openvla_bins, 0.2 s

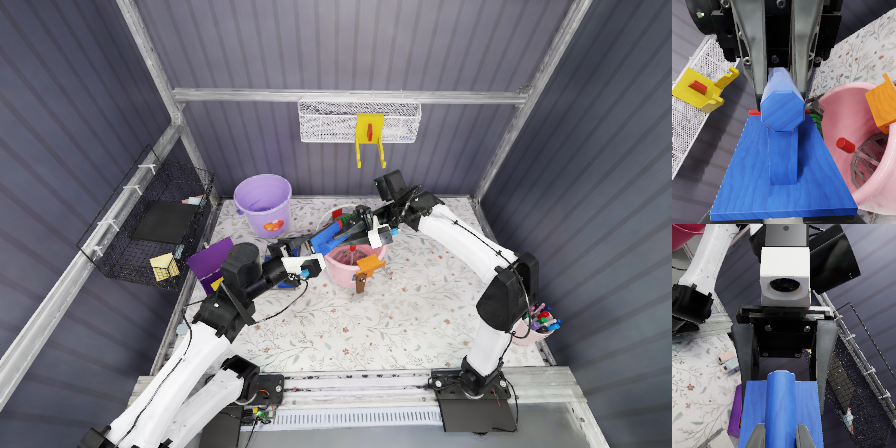R 9 37 655, -89 41 -22, -34 -89 -29, 16. L -60 58 669, 70 -42 57, 33 91 27, 56. Camera 878, 1 -64 -76

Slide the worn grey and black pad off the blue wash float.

128 128 128 127 128 128 0 126 130 125 128 129 129 41
